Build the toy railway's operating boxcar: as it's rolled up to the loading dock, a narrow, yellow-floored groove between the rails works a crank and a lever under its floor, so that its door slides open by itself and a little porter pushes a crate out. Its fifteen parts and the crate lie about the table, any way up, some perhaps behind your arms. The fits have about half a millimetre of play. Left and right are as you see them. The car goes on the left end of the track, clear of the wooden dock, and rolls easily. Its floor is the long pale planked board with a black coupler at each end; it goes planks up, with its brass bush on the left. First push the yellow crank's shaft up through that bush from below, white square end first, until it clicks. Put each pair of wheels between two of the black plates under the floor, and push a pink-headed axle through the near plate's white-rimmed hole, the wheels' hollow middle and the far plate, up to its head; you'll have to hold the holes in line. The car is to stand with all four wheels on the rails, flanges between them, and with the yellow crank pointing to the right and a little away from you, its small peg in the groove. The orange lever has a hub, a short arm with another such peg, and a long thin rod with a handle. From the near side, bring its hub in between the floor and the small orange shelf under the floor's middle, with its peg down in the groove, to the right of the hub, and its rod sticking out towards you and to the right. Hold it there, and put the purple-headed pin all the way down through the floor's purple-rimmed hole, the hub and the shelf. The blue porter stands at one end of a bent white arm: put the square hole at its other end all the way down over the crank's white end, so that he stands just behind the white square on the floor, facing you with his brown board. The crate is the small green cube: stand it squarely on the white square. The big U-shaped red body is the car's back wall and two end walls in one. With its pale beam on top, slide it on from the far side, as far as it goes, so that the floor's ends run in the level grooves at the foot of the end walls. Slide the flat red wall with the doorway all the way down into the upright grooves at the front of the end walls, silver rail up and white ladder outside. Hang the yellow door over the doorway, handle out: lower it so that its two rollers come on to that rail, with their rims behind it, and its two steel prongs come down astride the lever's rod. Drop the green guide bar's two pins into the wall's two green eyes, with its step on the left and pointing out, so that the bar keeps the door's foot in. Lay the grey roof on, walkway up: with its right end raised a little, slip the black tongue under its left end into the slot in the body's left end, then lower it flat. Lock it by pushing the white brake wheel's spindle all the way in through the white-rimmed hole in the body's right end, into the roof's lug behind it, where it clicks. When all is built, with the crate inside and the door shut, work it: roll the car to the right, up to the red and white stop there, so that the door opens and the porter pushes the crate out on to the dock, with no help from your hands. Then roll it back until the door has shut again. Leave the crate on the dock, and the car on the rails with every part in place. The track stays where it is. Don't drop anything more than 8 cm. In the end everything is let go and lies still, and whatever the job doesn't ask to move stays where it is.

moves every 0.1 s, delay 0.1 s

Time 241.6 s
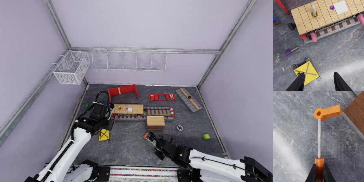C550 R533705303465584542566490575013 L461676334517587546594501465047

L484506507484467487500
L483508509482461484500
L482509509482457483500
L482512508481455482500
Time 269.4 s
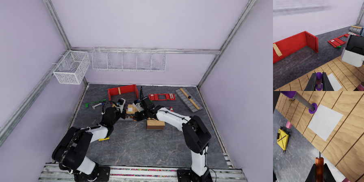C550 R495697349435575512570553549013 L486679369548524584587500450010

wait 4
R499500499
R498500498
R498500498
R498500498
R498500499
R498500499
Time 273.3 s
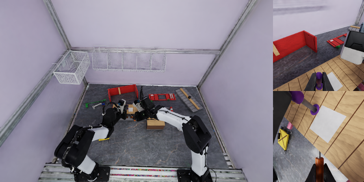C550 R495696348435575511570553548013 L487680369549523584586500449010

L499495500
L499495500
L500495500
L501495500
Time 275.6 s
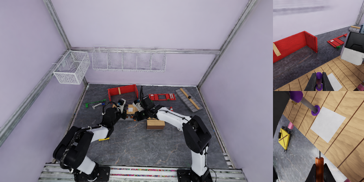C550 R495696348434575510568554550013 L487679369549524584586500450010

R505504502500497499490
R504504501
R503504501
R503504501
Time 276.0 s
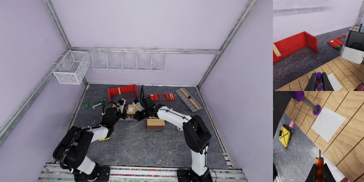C550 R496695349434574508566554552013 L487679369549523584586500450010

R503504501
R503504502
R503504502
R503503501
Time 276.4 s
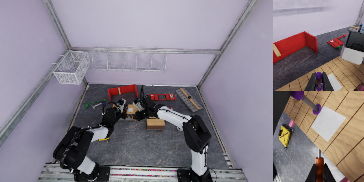C550 R496696349434575508566554552013 L487679369549523584586500450010

R502502501
hold
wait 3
L500502500502500500491
L500507499501500500491
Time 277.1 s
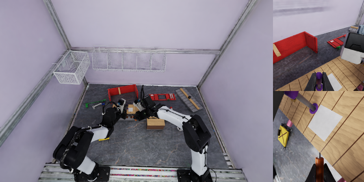C550 R497696349434575507567553552013 L487679369549523584586500450010

L500512498500500500491
L499512497
L498512496
L497512495497499501491
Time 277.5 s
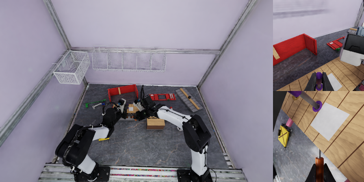C550 R497696349434575507566554552013 L488679370550520584586501449010

L497513495496499502491
L497513495496499502491
L497512495496499502491
L497512495496499502491
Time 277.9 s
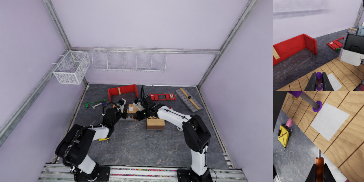C550 R497696349434575507566554552013 L488679369550520584586500449010

L497510497497499501491
L498508498
L499507498
L500505498
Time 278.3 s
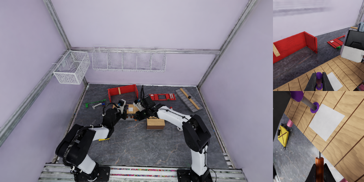C550 R497696349434575507567553552013 L487680369549522584586501450010

L500505498
L500505498
L500505498
L500505498
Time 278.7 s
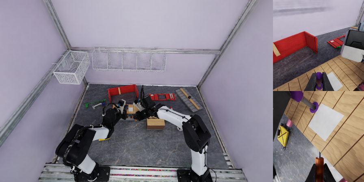C550 R497697349434575507567553552013 L487681369549522585587501450010

L500503499
L500502500
hold
hold
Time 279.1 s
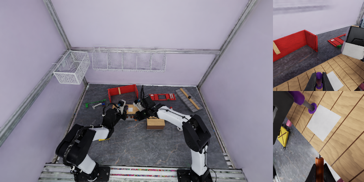C550 R497697349434575507567553552013 L487682369548523584587500450010

hold
L501503500
L501507500
L500506500
L500502500
L500497500
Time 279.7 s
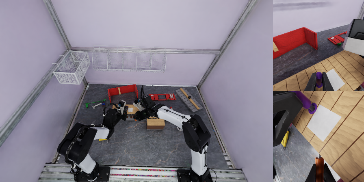C550 R497697349434575507567553552013 L487684369548525584587500450010

L500497500
L500497500
L500497500
L500497500
L500497500
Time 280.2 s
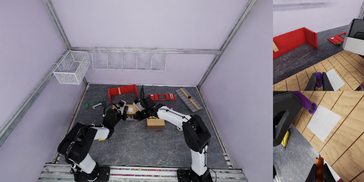C550 R497697349434575507567554552013 L487684369548524584587500450010

L500497500
L500497501
L500497501
L501497501
L501497501
L500498501
L501498501
L500498501
L501498500
L501498500
L501498500
hold
L500498500
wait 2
R500500499500500500518
R500499499500500500518
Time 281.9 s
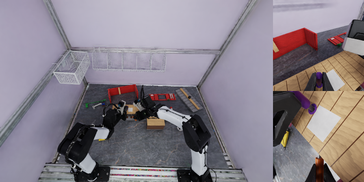C550 R497697349434575508567553552015 L487684369549524584587500450010

R500499499500500500515
hold
hold
hold
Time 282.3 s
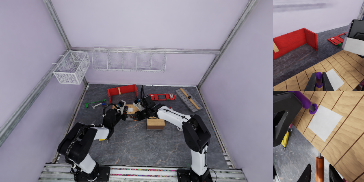C550 R496696349434575507566554552029 L487684369549524584587500450010

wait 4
L500499500500500500518
L500499500500500500518
L500499500500500500514
hold
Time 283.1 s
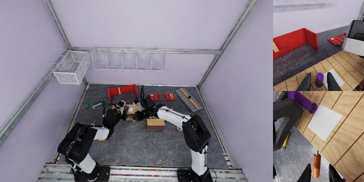C550 R497697349434575507566554552029 L487684369549524584587500450026

hold
hold
hold
hold
hold
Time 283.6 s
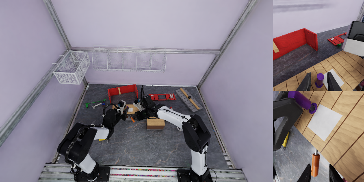C550 R497697349434575507566554552029 L487683369549523584587500450026

hold
hold
L499498499498500501500
L498494498497500501500
L498488499499500500500
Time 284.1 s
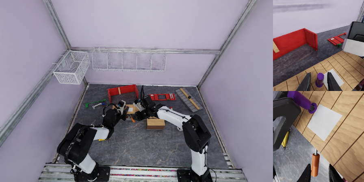C550 R497697349434575508567553552029 L486683368549524584587500450026

L498484501501500500500
L499490502
L499495503
L499498504
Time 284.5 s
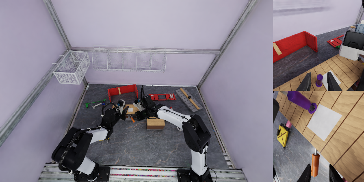C550 R497697349434575508567553552029 L486679367549523584586500450026

L500498504
L500497505
L500497505
L500497504
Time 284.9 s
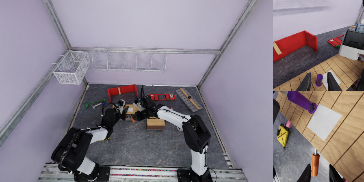C550 R497697349434575508567553552029 L486679367549523584586500450026

L500499503
hold
L500502500
L500502500
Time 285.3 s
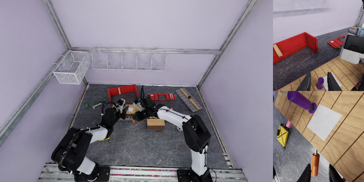C550 R497697349434575508567553552029 L486678368549523584586501450026

L500502500
L500502500
L500502500
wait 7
L500500500500500500473
L500500500500500499473
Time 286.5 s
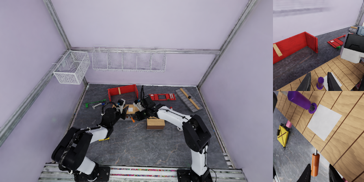C550 R497697349434575508567553552029 L486678368549523584586501450018

L500500500500500499491
hold
hold
hold
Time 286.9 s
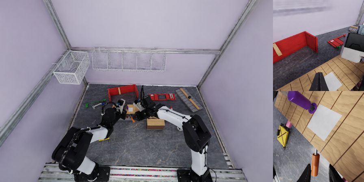C550 R497697349434575508567553552029 L486679368549524584586500450000

L500500501502500499500
L501501501503500499500
L501505500
L500508499
L500510498
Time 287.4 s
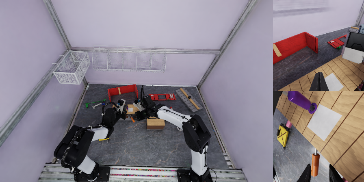C550 R497697349434575508567553552029 L486680369549522584586501450000

L500511497
L500512496499500500500
L499513495498500501500
L499512495
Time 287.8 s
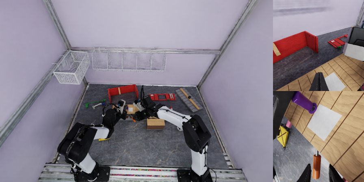C550 R497697349434575508567553552029 L486682370549521585586501450000

L499511494
L499510495
L499508495
L500508495
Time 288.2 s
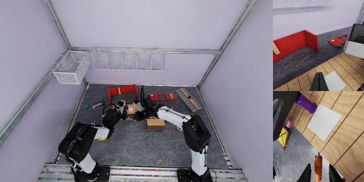C550 R497697349434575508567553552029 L486683369549521585587501450000

L500508495
L500506496
L500505497
L500505498
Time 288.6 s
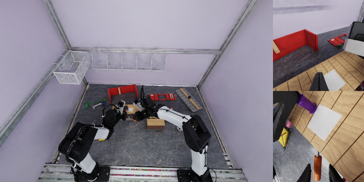C550 R497697349434575508567553552029 L486683369549521585587501450000

L500505498
L500505498
L500505499
L499505499
L499505499
L499505499
L499504499
L499504499
L499504499
L500504499
L500504499
L500504499
L500504499
L500504499
L500504499
L499504499
R504497499 L499499498
R509494497499500499500 L499495497497501501500
R513491496 L498493493497501501500
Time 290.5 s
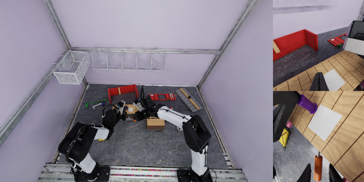C550 R497696349434575508567553552029 L486683368549522584587501450000

R516492495497500498500 L496491490
R521491495497500497500 L494492485498501500514
R525491493496499496500 L493485484501502499506
R529485493497499495500 L485478480500502500505
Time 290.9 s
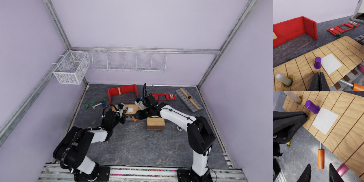C550 R500691348434575508567554551029 L484689362548535581586499450005

R530480494497500495500 L477478474497502502500
R534468498501502494500 L469474484495501506511
R537458503504504493500 L466471495495502510509
R547455505508506491500 L462475515492503514514
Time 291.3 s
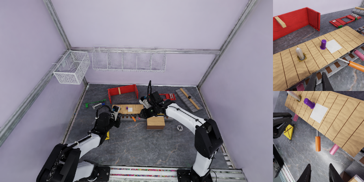C550 R509682346437577508570553548029 L474688354544545578588498452012

R555457505511508489500 L460475529491504517509
R565471499511509486500 L454479541489507518515
R569482495510510484500 L448487544487509519510
R573498489509511482500 L442498541486511517513
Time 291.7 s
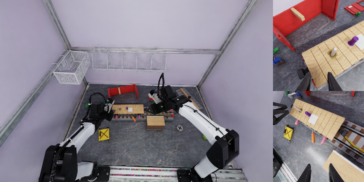C550 R524665348442578523577543548029 L458686364533565569588506452030

R574511485507511480500 L439503535486513515509
R574521481506511479500 L438509525486514511511
R572524481507511479500 L437511519487515507506
R567529480506510480500 L437512511490515504500
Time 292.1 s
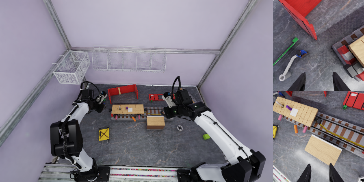C550 R545664341457582537587527541029 L436693374526583549584506446045

R562530480505509480500 L438512507493515501500
R550529484503507483500 L447507505498514500500
R542527488502506485500 L455502506503512499500
R530522493501504488500 L471494509507510500500
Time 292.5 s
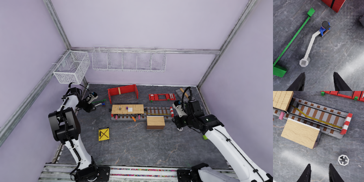C550 R563670332473586544594512533029 L415702374528591532579497438046

R522519496501502490500 L480489513509508500500
R513513500501501493500 L489485517511506501500
R509510503500501494500 L493484520511504501500
R507508505500501495500 L494485520511503501500
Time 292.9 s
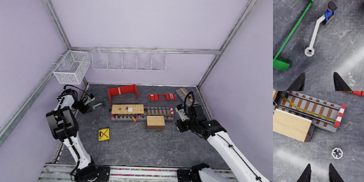C550 R567674329479587545595507532029 L410703372531591528575495434046

R507507505500501496500 L494485521511502501500
R506507504500500496500 L493485521511501501500
R506507504499500496500 L493485521511501501500
R505508503499500497500 L493487519510500501500
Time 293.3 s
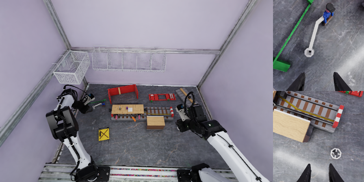C550 R568674330480587546595505531029 L410702372531590529573496432046

R503507502 L494491514507500501500
R502506501 L496495508504500500500
R500502500 L498498504
hold
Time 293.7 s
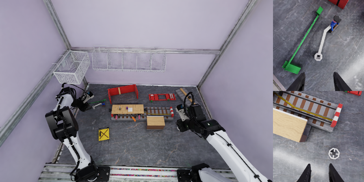C550 R569675330482587545595503531029 L408699377531588536573502432046

L500502499
L500502499
hold
hold
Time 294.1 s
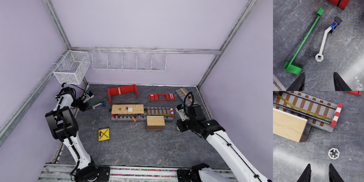C550 R569676330482587545595503531029 L408700377532588536573502432046

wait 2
L503509507501500501507
L505517515504501501507
L508525517503501501500
L512530515
L516528509498500499500
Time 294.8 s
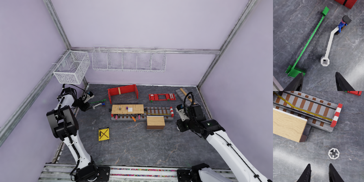C550 R569676330482587545595503531029 L408704381531587539573505432052

L516524504497499498500
L510515501498499498500
L507510499
L505507498
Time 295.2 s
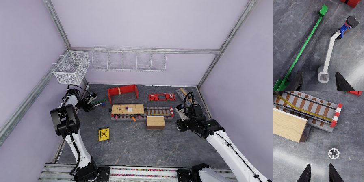C550 R569676330482587545595503531029 L411709382532587538572503431052

L506506498
L506506497
L507506497
L506505497
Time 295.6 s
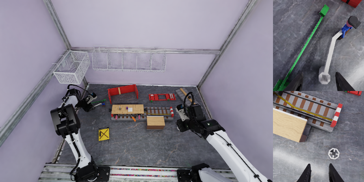C550 R569676330482587545595503531029 L411710382532587538573503431052

L505503499
L502501500
hold
hold
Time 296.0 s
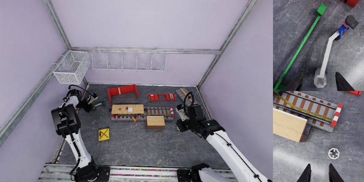C550 R569676330482587545595503531029 L412711382532587537573502432052

hold
L500500500500500501460
L500500500500500501460
L500500500500500501466
